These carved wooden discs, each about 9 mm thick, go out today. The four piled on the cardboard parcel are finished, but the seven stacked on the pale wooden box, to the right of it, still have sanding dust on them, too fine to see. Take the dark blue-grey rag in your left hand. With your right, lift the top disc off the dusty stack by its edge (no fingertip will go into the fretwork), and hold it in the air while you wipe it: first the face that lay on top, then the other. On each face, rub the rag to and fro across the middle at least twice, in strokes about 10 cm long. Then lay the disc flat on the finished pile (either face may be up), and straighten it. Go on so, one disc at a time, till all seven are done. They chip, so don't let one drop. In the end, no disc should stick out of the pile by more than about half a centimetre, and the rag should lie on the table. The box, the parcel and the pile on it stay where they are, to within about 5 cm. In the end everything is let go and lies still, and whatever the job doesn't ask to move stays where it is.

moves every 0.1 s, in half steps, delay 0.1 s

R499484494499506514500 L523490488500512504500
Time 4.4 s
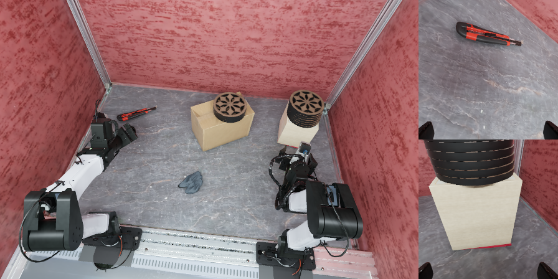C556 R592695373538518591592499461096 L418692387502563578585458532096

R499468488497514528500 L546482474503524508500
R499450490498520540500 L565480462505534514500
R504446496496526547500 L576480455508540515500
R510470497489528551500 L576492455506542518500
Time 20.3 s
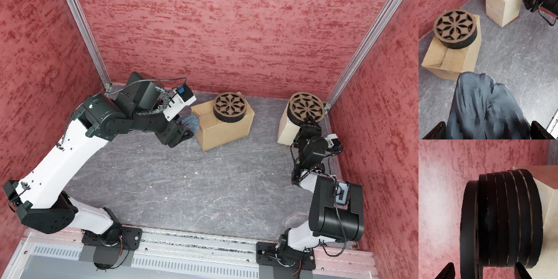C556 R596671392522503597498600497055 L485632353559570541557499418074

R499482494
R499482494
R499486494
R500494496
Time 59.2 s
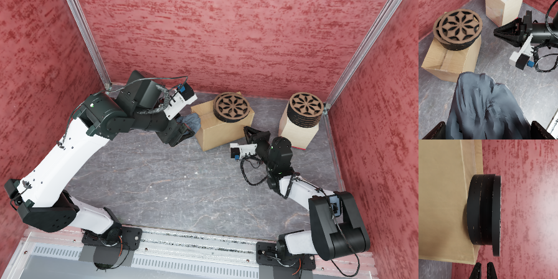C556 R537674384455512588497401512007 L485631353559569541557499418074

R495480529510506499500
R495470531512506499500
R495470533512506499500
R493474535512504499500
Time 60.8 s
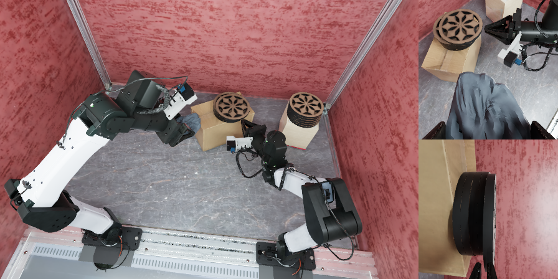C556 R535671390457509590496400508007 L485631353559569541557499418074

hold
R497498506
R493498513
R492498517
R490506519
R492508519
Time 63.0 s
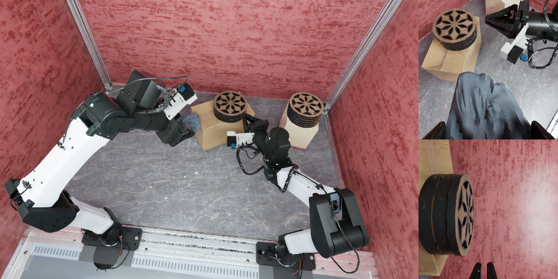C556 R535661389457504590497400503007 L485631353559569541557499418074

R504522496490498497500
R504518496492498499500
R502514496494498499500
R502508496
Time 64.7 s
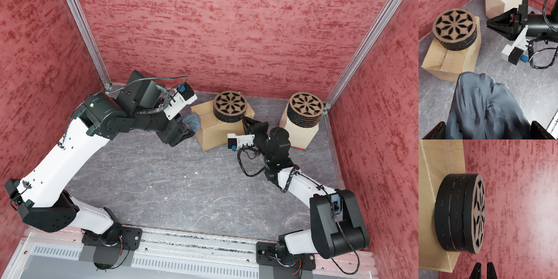C556 R535665388457509590496400508007 L485631353559569541557499418074

R556480495478518498540
R580480500470524497540
R590482511464528497540
R592504517456528498540
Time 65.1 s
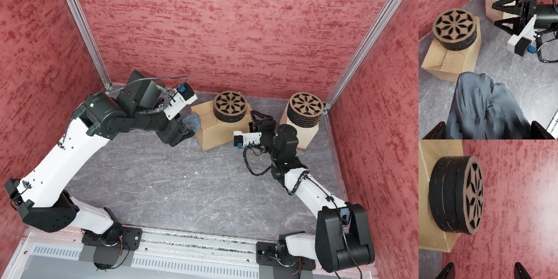C556 R545658388465515592496401515074 L485631353559569541557499418074

R592526515450528499522
R592530513450530499507
R590530511450530499500
R590534513448530499500
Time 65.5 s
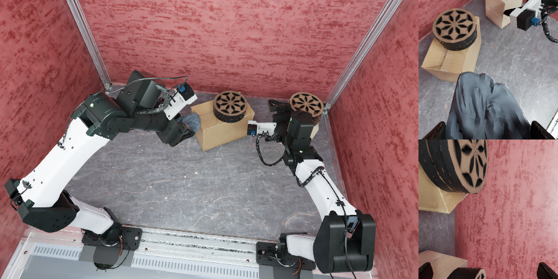C556 R559657391479533592497406533095 L485631353559569541557499418074

R592538513448530499500
R593540511448530501500
R591542509448528501500
R591542507450528499500
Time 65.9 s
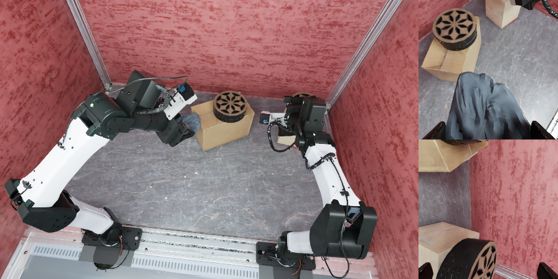C556 R574658394493550586503414551095 L485631353559569541557499418074

R589542506450528499500
R589542504450528499500
R587542502450528499500
R562540494460520498500
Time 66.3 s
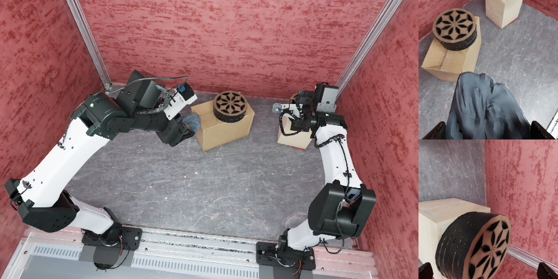C556 R588660398505565575510425565095 L485631353559569541557499418074

R551546489462518500500
R543548488464516499500
R546542496468518499500
R540540494472516499500
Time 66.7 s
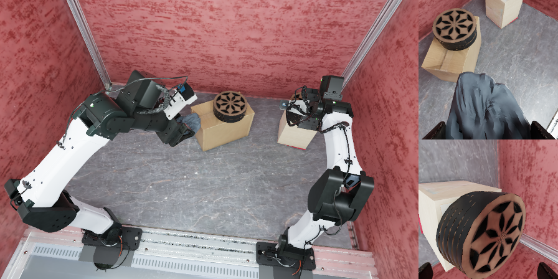C556 R596663399511574566515433573095 L485631353559569541557499418074

R525542490480512500500
R515540491488508501500
R509540491492506501500
R507542493494506501500
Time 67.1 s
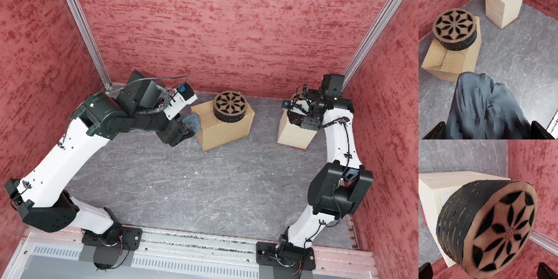C556 R598667399513578561516437576096 L485631353559569541557499418074

R508532497500506500500
R508520501504506500500
R508512501506506499500
R508500501506506499500
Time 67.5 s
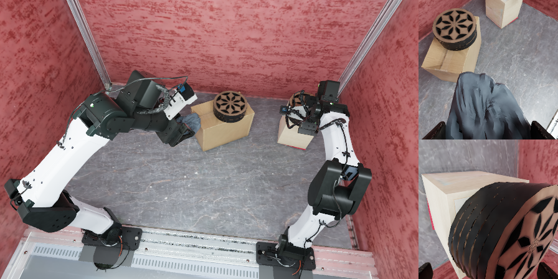C556 R598674398513579560516438577096 L485631353559569541557499418074

R508494501506506499500
R508492499504506500500
R506494497
R506498495
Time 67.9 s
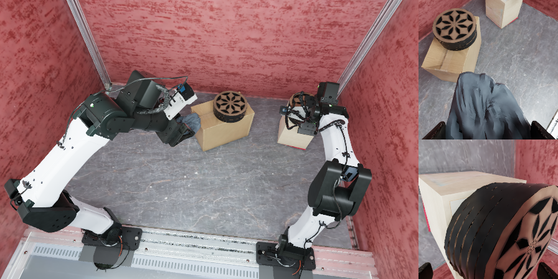C556 R598673399514577562516436575096 L485631353559569541557499418074

R505498493
R505498493
R504500496
R502502496
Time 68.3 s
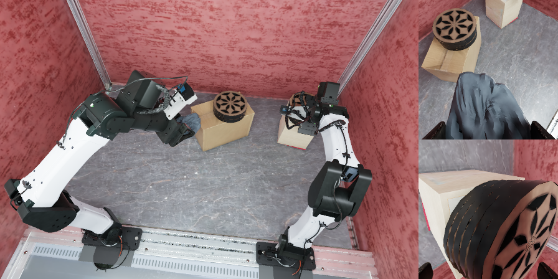C556 R599672399515577562518436575096 L485631353559569541557499418074

R500504498
R500504498
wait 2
R495524492494498501500
R492548485488498503500
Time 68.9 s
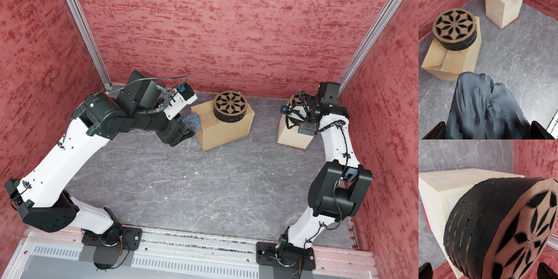C556 R599673398515577562518436575096 L485631353559569541557499418074

R490554479486498503500
R490544481486498503500
R487530465488498503500
R483530445488498503500
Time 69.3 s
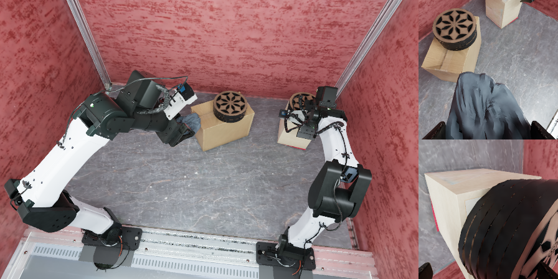C556 R598677396515579560519438576096 L485631353559569541557499418074

R477530428488498503500
R476528422486498503500
R483508453494498501500
R491488485500498500500
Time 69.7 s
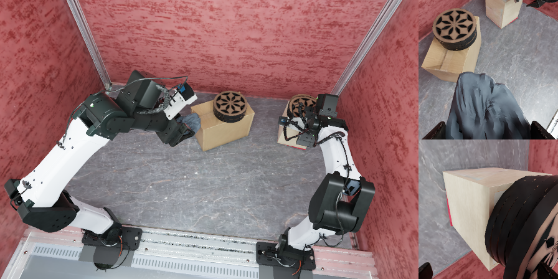C556 R596677386515579560519438577096 L485631353559569541557499418074

R496478502510498497500
R497472508520498494500
R497462510527498493500
R499458514531498491500
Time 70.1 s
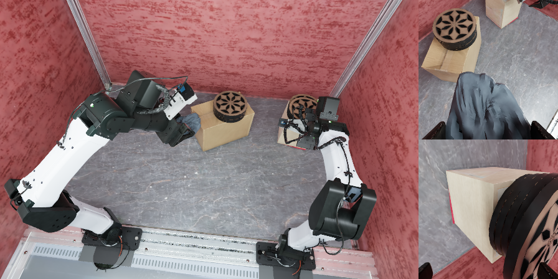C556 R596675385516575564518434573096 L485631353559569541557499418074

R500456522541498490500
R502454526549498487500
R503456528557498485493
R503450534563498484493
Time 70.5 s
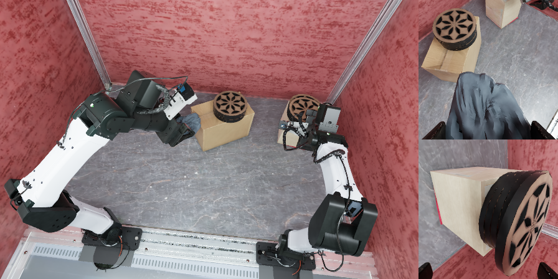C556 R595672384519563576515422561094 L485631353559569541557499418074

R504450538567498484488
R504448540569498481492
R504448540573498481488
R504446538575498481492
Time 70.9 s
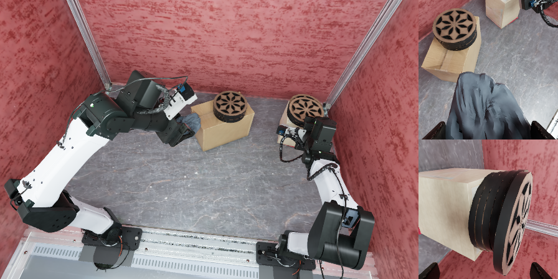C556 R596674386522542588510409541079 L485631353559569541557499418074

R503442534576498481488
R503444534576498481491
R501452530561498484483
R499452526547498487487
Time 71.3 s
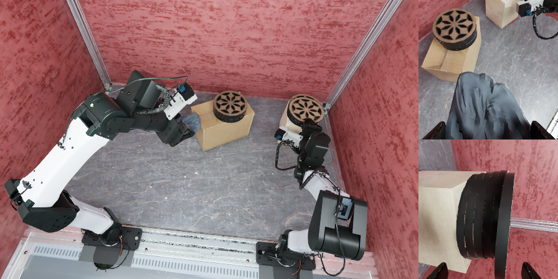C556 R597676389523517596504402517062 L485631353559569541557499418074

R498448522535498491493
R498460518525498492500
R500484516516498494500
R498496516512498495500
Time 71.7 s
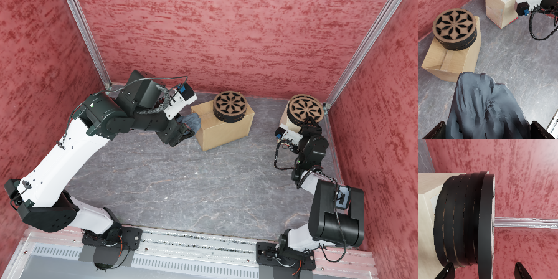C556 R597672391524506597502400505055 L485631353559569541557499418074

R497496514510498497500
R495494511508498497500
R495488509508498497500
R495490509508498497500
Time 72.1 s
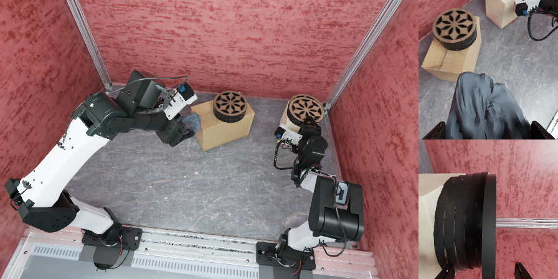C556 R597672392524505597501400505055 L485631353559569541557499418074

R497490508508498497500
R497490508508498497500
R497494506506498497500
R496494504
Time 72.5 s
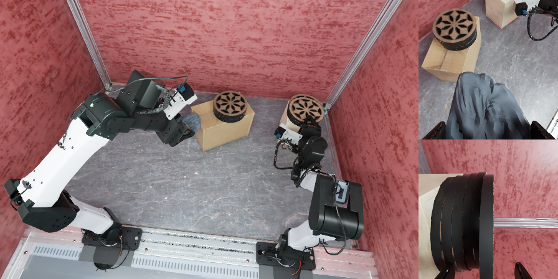C556 R597672392524503597501400503055 L485631353559569541557499418074

R498494504
R498496502
hold
hold
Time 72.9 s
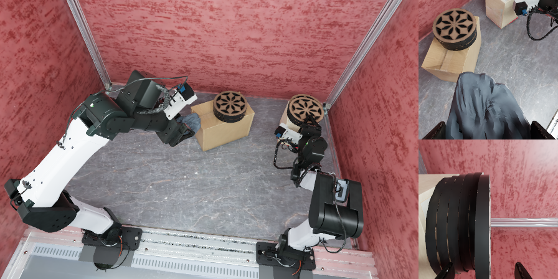C556 R597671392524501597500400501055 L485631353559569541557499418074

hold
R500500502498500498460
R500500502500500498460
R500500502500500500464
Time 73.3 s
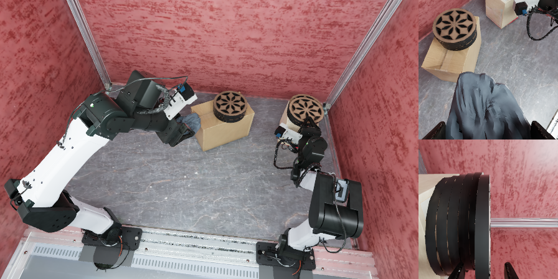C556 R597671392524501597500400501016 L485631353559569541557499418074

R500500502500500500485
R500502500498500500492
R500502500498500500492
R500502500498500500492
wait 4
R481480492 L498506498
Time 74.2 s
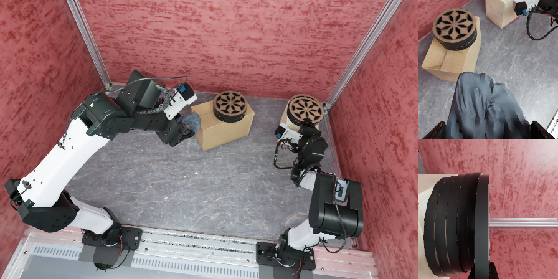C556 R597671393524501597500400501009 L485631353559569541557499418074

R462460482 L496512496
R454452478 L493516495
R445448471502494500492 L493510495
R446456465504490500492 L496496496
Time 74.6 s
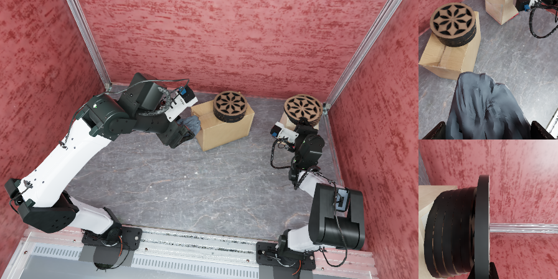C556 R590666390520503598500400503009 L485634353558571539557499418074

R436464462502484500492 L496490498506500495490
R428470457502480500492 L496492498
R421480455502476502492 L496494496
R419486456500474502492 L496494496
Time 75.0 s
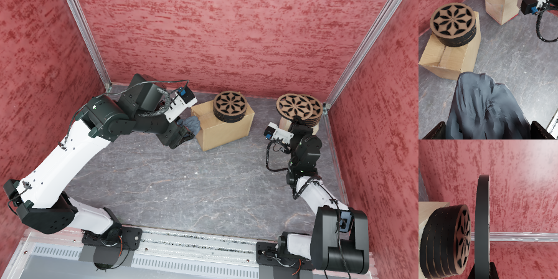C556 R579659385511501599499400501010 L485634353559570540557499418074

R420488457500472502492 L498494498
R418486458502470502492 L500496500
R417486456502470502492
R415490456502470502492
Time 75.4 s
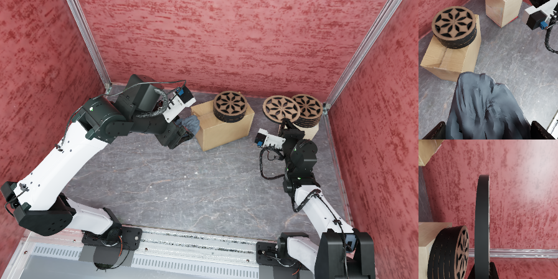C556 R566656379496501600499400501010 L485633353560569541557499418074

R415490456502470502492
R418490458502472502492
R420492457500472502492
R420492457500472502492
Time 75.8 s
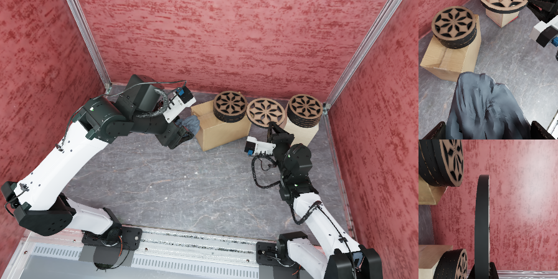C556 R552654373480501598499400501010 L485633353560569541557499418074

R419492456502472502492
R420490457502472502492
R422488457504472504492
R424486459504474504492
